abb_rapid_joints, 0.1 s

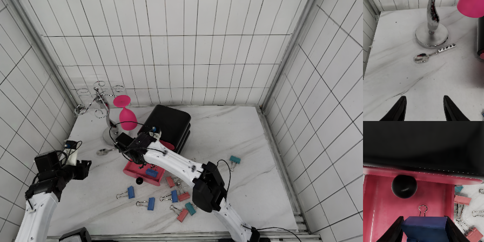R joints 57 132 130 -80 32 71, 329 49 153, 51 -17 -84, -28 -96 3, 52. L joints 18 56 38 -26 18 16, 294 350 156, 75 -7 -66, -9 -100 1, 51. Camera -115 -57 901, 65 -1 -76, -1 -100 0
T_ROB_R: MoveAbsJ [57.4,131.6,130.4,-80.1,32.0,70.7], vmax, fine, tool0;
T_ROB_R: g_MoveTo 52.5;
T_ROB_L: MoveAbsJ [18.3,55.8,38.4,-26.1,17.6,15.7], vmax, fine, tool0;
T_ROB_L: g_MoveTo 51.3;

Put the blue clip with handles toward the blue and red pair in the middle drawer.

T_ROB_R: MoveAbsJ [57.9,131.7,129.7,-78.6,33.5,71.2], vmax, fine, tool0;
T_ROB_R: g_MoveTo 11.3;
T_ROB_L: g_MoveTo 52.0;
